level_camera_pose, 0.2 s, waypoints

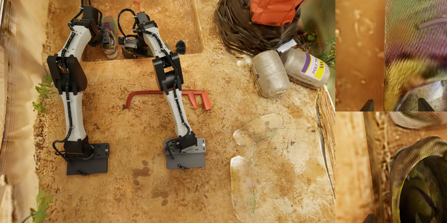R -147 830 541, -46 89 8, 2 -8 100, 43. L -338 833 612, -8 91 40, 98 0 20, 46. Camera 853, 3 97 25, 100 -3 0
R463708385454589508502492600043 L415708403492591540598500520046

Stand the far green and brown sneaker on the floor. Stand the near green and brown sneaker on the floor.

R463709385455589508502492600042 L415710403492592539598500520046
